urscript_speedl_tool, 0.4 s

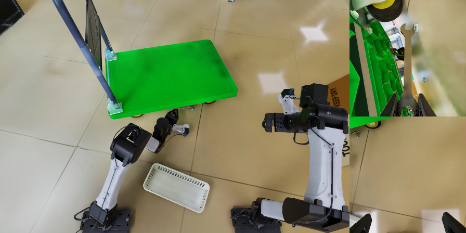R 390 624 384, -2 89 45, 100 3 -1, 95. L 11 879 617, 39 15 91, -30 95 -3, 30. Camera 931, 1 83 56, 100 -1 0

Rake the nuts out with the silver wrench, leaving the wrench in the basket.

speedl(in_tool([0.000, 0.000, 0.000, 0.00, 0.00, 0.00]), a=5) # right
rq_move(0) # right
speedl(in_tool([-0.002, 0.001, 0.000, 0.01, 0.01, 0.02]), a=5) # left
rq_move(255) # left
